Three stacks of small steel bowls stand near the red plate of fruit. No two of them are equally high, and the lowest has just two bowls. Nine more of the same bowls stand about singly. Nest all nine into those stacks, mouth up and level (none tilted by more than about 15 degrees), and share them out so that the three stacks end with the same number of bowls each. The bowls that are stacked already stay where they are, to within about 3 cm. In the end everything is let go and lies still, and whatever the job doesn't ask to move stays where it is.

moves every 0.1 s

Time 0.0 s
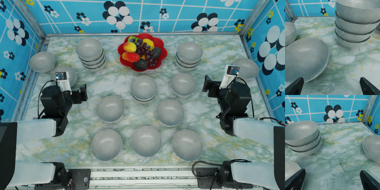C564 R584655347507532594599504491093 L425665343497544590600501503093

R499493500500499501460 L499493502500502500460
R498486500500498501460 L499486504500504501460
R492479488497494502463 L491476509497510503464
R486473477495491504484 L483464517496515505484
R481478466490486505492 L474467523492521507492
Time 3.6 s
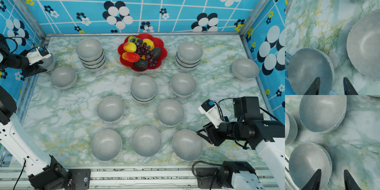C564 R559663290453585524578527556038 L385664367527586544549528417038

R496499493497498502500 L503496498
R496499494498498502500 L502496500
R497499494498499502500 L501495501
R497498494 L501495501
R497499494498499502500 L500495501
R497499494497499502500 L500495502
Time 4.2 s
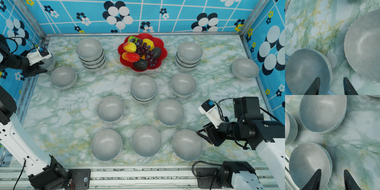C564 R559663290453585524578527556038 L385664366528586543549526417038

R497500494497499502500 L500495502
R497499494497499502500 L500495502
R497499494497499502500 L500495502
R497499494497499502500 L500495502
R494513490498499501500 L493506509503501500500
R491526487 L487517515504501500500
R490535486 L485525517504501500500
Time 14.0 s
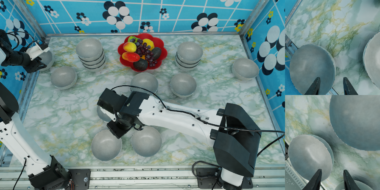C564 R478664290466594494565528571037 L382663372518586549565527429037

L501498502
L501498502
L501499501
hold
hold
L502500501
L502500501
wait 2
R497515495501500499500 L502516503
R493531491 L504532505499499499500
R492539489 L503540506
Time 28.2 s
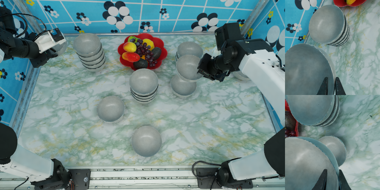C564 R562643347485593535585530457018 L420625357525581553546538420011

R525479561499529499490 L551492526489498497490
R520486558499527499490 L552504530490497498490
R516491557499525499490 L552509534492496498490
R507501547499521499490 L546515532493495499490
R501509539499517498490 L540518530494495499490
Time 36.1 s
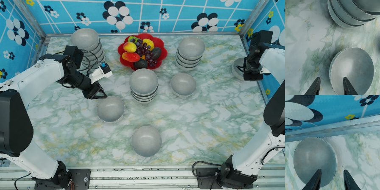C564 R626663354547586521491528405037 L461663330553585500549469418037

R508531502497501498500 L506530489498500501500
R508540504497501498500 L508537488
R505546503496501498500 L508535494
R504531500497501498493 L508522503503499500494
R504514500498501497493 L505514507502499500494
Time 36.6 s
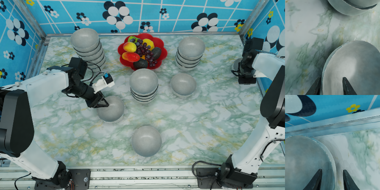C564 R627674356546587519491526404035 L462673324553585498548467419035

R504504499499501497500 L504508508
R504503497498501497500 L503507505
R504504496498501498500 L503507504
R504504496498501498500 L503506503
R503503496498501498468 L503506504500499501468
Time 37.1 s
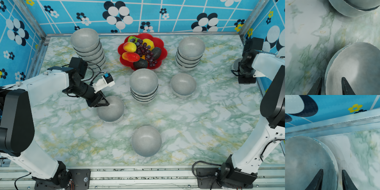C564 R627674357546586521491528404024 L462673325553585499548469418024

R503503496498501498468 L503505503500499501468
R502500497498501498483 L502502504500499501485
R501496498499501498483 L501500506501499501484
R502478502501500497483 L503487507501499500484
R503460506504499497490 L504473508502498498490
R492437509504493497490 L503453508502495499490
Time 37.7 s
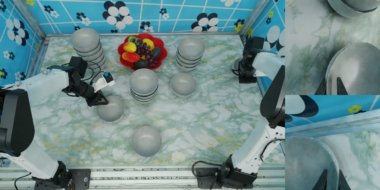C564 R627672357546586520491527404017 L462671325554584499549468419016

R480417512505486496490 L502436507503492500490
R460409515505478497490 L507423507503489500490
R444414517503473497490 L510421505501486500490
R432430516500469498490 L519432508498484501490
R428443514498467499490 L526443511495482502490
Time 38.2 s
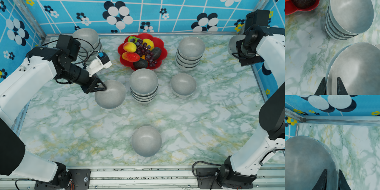C564 R610644366540583538519533408017 L466644329555583510557471423016

R425459514496466499490 L535453519495480502490
R424466516496467499490 L541460526496479502490
R421470518498468499490 L550475537497478501490
R419477521498470499490 L556488545499478501490
R430494521498476499490 L551502544500480501490
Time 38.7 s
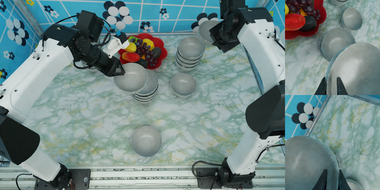C564 R578630374522583551555533423017 L486632338552584515569469435016

R441505520499482499490 L546508543502482500490
R467510509499489499490 L527511532503485500490
R485507502500494499490 L515509525503488501490
R497500501502497500490 L507502519505491500490
R500498501503499500490 L506500516505494500490
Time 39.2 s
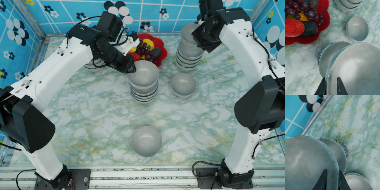C564 R566636376516585550565529430017 L493637343549585518577468444016

R503499500501500499490 L504499513504496500490
R506501499499501499490 L502499510503497501490
R505500499 L502499510503497501490
R505500499 L502499510503497501490
R504499500 L503499510504497501490
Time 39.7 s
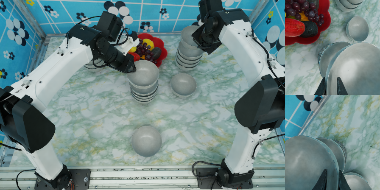C564 R566637375516586548565528429017 L493637343548586518577468444016

R504499501 L503499510504497501490
R504499501 L503499510504497501490
R504499501 L502499511504497501490
R503499501 L503499511504497501490
R503499501 L503499511504497501490
R503499501 L503499510504497501490
R503499501 L503499510504497501490
R503499501 L503499510504497501490
R503499501 L503499510504497501490
R503499501 L503499510504497501490
R502499501 L504498510503498500490
R501499501 L504498509503499499490
L504497507
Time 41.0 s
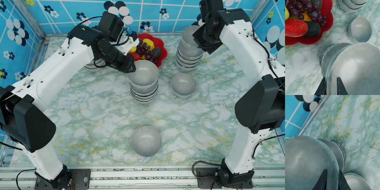C564 R567637375516586548564528429017 L493638344546586520579470446016

L503496506503499499490
L503495506
L503495505
L503495505
L503495504
L503495504
L503495504
L504495504
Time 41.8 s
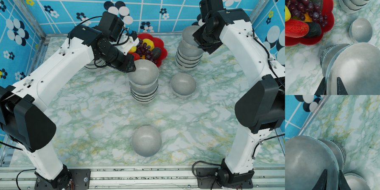C564 R567637375517586548565527429017 L493638345546586521579471446016

L504495504
L503495504
L503496504
L502496504
L502496504
L502496504
L502496504
L502496504
L502496503
L502497503
L501498502
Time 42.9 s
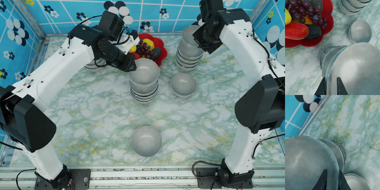C564 R567637375517586548565527429017 L493637346547586522579471446016

L501498501
L501498501
L501498501
L501498501
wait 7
R496504502502500502490 L501502501500500496490
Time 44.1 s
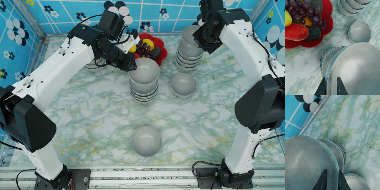C564 R567637375517586548565527429017 L494636346547585522579471446016

R492508505503500505490 L501503501501500493490
R493512504503500505490 L501509501501500493490
R494516500502500505490 L501515496500501494490
R494513498502500505490 L499507497501501495490
R495507498502500505490 L499499498502500495490
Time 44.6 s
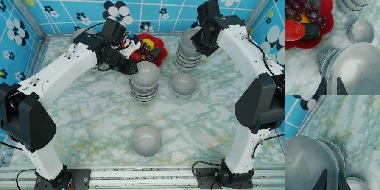C564 R566642376516586549564528429017 L495643346549584522578469446016

R495500498502500504521 L498495498502500496523
R496498497502500504521 L496496497501500497523
R497503494499500502518 L495499494499500499519
R499509490496500501500 L492504492497500502500
R502497487496500501500 L490497493496501502500
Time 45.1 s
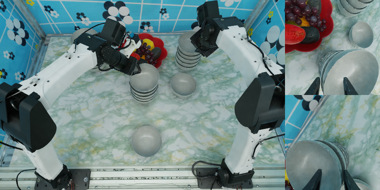C564 R566643377516585550564530429037 L496643347550583523577468445038

R506485485497500501500 L488489495496501501500
R504476480 L488470487498500502500
R500466477499501501500 L488457478499499502500
R497475463 L490470451499500503500
R494488450 L490480429
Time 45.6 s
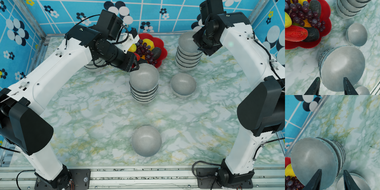C564 R567638374516585549564529429037 L494634345550583524578469446038

R492505439499501500500 L493498414
R490517441 L495512417
R490524447502501499500 L496528428
R492527450503502500500 L496538435501496501500
R493531453504502500500 L497546442502496501500
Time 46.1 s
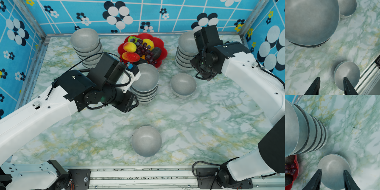C564 R563646348517587547566525429037 L494641307548586520576470443038

R493533456505503500500 L498548447503495500500
R495537465505503500500 L498550462503494499500
R496539473504503501500 L498551473503494498500
R499534485503503500500 L498543490503494499500
R500530492501503500500 L497535498502495500500
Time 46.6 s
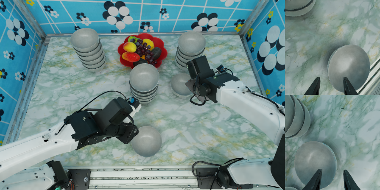C564 R561660336518586548566525429037 L494660290546587519577471444038

R501517497 L499519504503496499500
R502513496 L497514503502497500500
R502509493499501500500 L495508500
R502506491 L494504499500500501500
R503507490 L493505498
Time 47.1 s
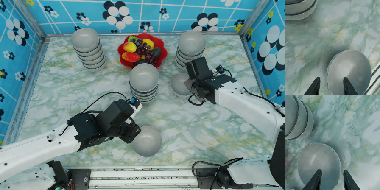C564 R561661338517584551565529430037 L496662292548585523578470445038

R503507489497501500500 L493505498
R503507489497501500500 L493505498
R503507489497501500500 L493505498
R503507489497500500500 L493505498
R503507489497500500500 L493505497
R503506490 L494505497
R502505491 L494505497
R502505491 L494504497
R502505491 L495504497
R502505491 L495504497
R502505491 L495504497
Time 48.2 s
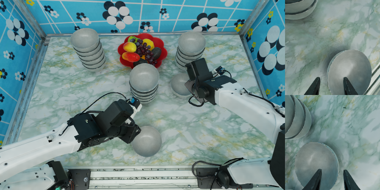C564 R561663337518585550565528430037 L496662292548585522578470445038

R502503493 L495504497
R501501496 L495504497
R500500498 L495504497
R499501497 L497502498
R499501497 L498501499
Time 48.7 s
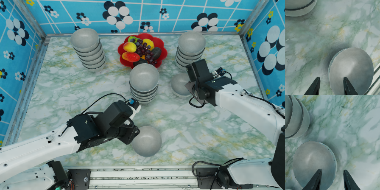C564 R561663336518585550565528429037 L495663291548585522578471445038

R499501497
R500501498
R500501498
R500501498
R499501498
R499501498
R499501498
R497515500499501500500 L502515498500499501500
R494529501499501499500 L505529496
R493537504 L507535496
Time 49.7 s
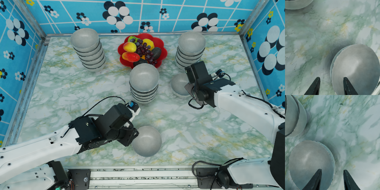C564 R561667335518586549565527429037 L493668289545587521578472444038

R492539507 L511534498
R495524509501501499494 L513517503502497498493
R496510509503501500494 L513505507503497497493
R498504506 L510500507502497497500
R499505503 L507500506501497498500
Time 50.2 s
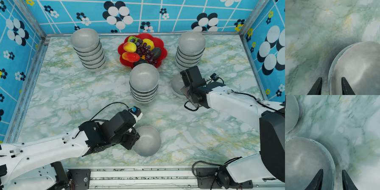C564 R559673337518586549564527428032 L495674288545587521578473444031

R500506502 L505501504501497498500
R500506501 L505502504500497499500
R500506501500500498468 L505501504500497499468
R500505501499500498468 L504501503500498499468
R500503501499500499485 L505499503500498499483
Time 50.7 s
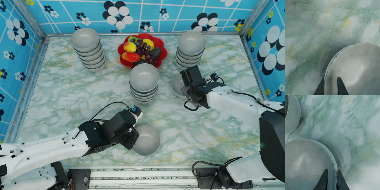C564 R559673337517585550564528429015 L496674289546586522578473444018

R499501502499499499486 L506496503500499498483
R498486506502499500486 L510481505501499496483
R497471510504500501490 L514467507502499493490
R496450506505500500490 L512445511502496494490
R495431505506500500490 L511427516503494493490
R497419502505500500490 L509423522501494495490
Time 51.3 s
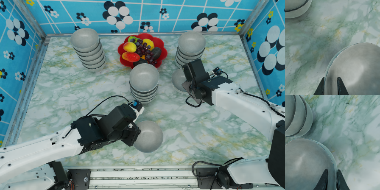C564 R558660338516584552564531430014 L498660291549583525577471444018

R500419499503501499490 L503430524498495498490
R505431504498501498490 L497441534496494502490
R507443510494500497490 L495446539495494503490
R511452524494499497490 L495453546495495503490
R513461534493499497490 L495457550496495502490
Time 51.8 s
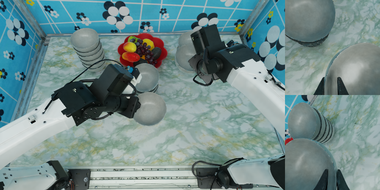C564 R558631345516582555563534430014 L497635309547583530583470453018

R514473544494498497490 L495463554497496501490
R512479550495497498490 L497467557497497500490
R511489555496496499490 L498476562498497499490
R511496558497496499490 L498483565498498499490
R510505553498496499490 L501495560500499498490
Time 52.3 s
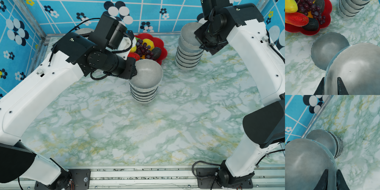C564 R564624367517584552562531428014 L494625335542584533588471461018

R509512548498496499490 L504503554501500497490
R504515533498496500490 L505511531500501497490
R500514522500496500490 L506513516499502497490
R498509512501497500490 L507504508501502497490
R497503509502497500490 L507501507501502496490
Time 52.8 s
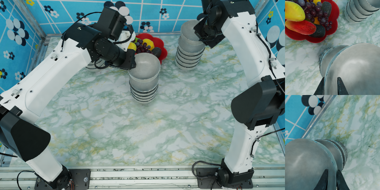C564 R566629376517586549564528428014 L493629343541586531588472463018

R498501506501498500490 L504500505501501498490
R498501503500499499490 L502501503500500499490
R498501503 L502501504
R499501503 L502501504
R500500504 L502501504
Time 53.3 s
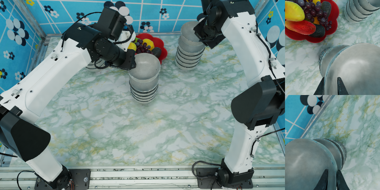C564 R566630375518586548564527428014 L493629343541586531588472462018

R500500505 L502501504
R500500505 L502500504
R500500505 L502501504
R500500505 L502501504
R500500505 L502501504
R500500505 L502501504
R500500505 L502500504
R500500505 L502500504
R499499505 L502499503
R499499504 L502498503
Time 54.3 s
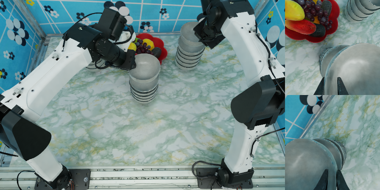C564 R566630375518586548564526428014 L493630343541586530588472462018

R500498504 L502497503
R500498504 L502497503
R500498504 L502497503
R497498505505500502490 L500500500502500501490
R495498506508500504490 L498503497503501503490
R495504505508500504490 L498509499504501503490
R496501503508500504490 L499512500504501502490
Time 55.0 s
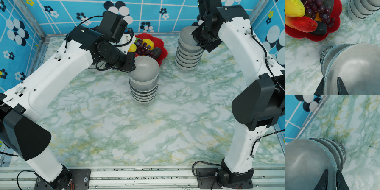C564 R566637375518587547564526428014 L492634343538588529589473463018

R496491505509500504490 L500505501505500501490
R496485506509500504490 L502497503506500499490
R497485504507500504524 L502493502506500499521
R497488500505500503524 L500493501505500500521
R498493497502500502520 L499495498502500501518
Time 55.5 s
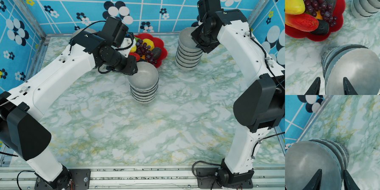C564 R565637377517585550564529429036 L492638344538588530589474463037

R500500494499500500500 L497499496500500501500
R503486490499500501500 L495491496499500501500
R505473487 L494483497498501501500
R510458475500499502500 L481462493499501500500
R514445467 L468445491502501499500
